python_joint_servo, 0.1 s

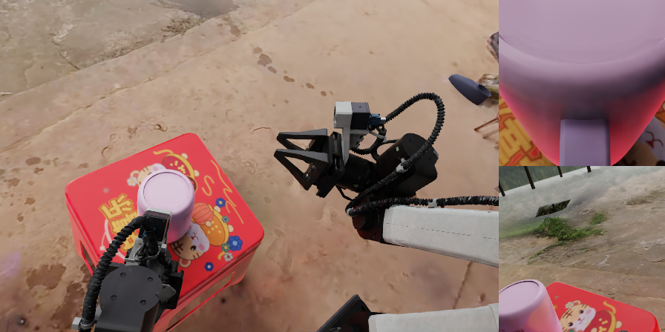R joints -38 90 24 64 -79 12, 323 -274 171, 76 65 -1, 63 -74 -25, 39. L joints -42 98 33 32 1 -2, 309 -51 48, 62 -57 -54, -66 -75 3, 13. Camera 202 13 544, 26 -48 -84, -55 -79 28
right.servo_j([-0.671, 1.577, 0.416, 1.112, -1.371, 0.207])
right.gripper.move(0.039)
left.servo_j([-0.731, 1.707, 0.574, 0.562, 0.012, -0.032])
left.gripper.move(0.013)

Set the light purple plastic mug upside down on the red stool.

right.servo_j([-0.669, 1.580, 0.404, 1.083, -1.372, 0.183])
right.gripper.move(0.040)
left.servo_j([-0.737, 1.802, 0.547, 0.710, -0.001, -0.006])
left.gripper.move(0.000)
